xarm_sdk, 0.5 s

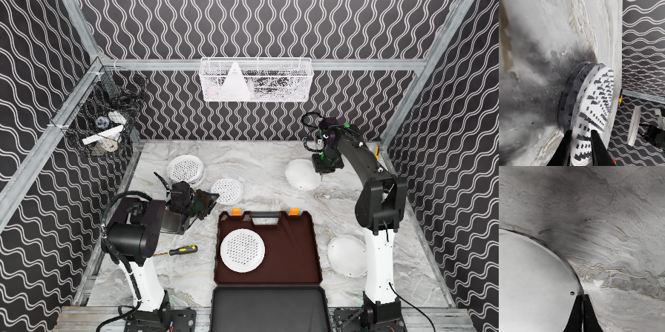R 486 -228 107, 18 2 -98, 11 -99 0, 3. L 411 178 40, 66 -57 -48, 35 -33 88, 22. Camera -123 48 879, 64 0 -77, 0 -100 0
right.set_servo_cartesian([485.5, -228.0, 106.7, 179.8, -10.2, 6.4])
right.set_gripper_position(27)
left.set_servo_cartesian([410.6, 177.6, 39.9, 118.7, -0.9, 48.7])
left.set_gripper_position(193)

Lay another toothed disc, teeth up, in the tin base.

right.set_servo_cartesian([448.7, -187.5, 42.9, 180.1, -8.5, 4.9])
right.set_gripper_position(0)
left.set_servo_cartesian([407.5, 180.9, 64.2, 109.7, 0.3, 49.2])
left.set_gripper_position(41)
